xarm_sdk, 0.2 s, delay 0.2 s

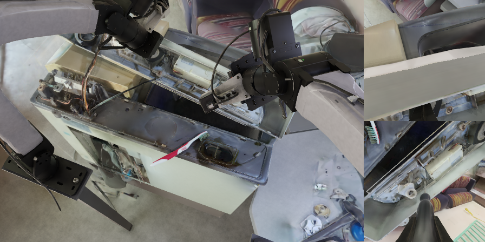R 310 -64 175, 43 35 -83, 50 67 55, 24. L 378 184 113, 48 -12 -87, -26 -97 -1, 0. Camera -76 -77 705, 42 16 -89, 36 -93 0
right.set_servo_cartesian([310.3, -64.0, 174.7, 146.7, 6.6, 138.9])
right.set_gripper_position(218)
left.set_servo_cartesian([378.0, 183.6, 113.0, -179.6, -29.8, -15.1])
left.set_gripper_position(0)

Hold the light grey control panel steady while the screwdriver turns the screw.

right.set_servo_cartesian([294.2, -78.0, 205.8, 141.1, 7.4, 137.8])
right.set_gripper_position(0)
left.set_servo_cartesian([372.1, 185.1, 104.2, -179.5, -28.2, -15.2])
left.set_gripper_position(5)
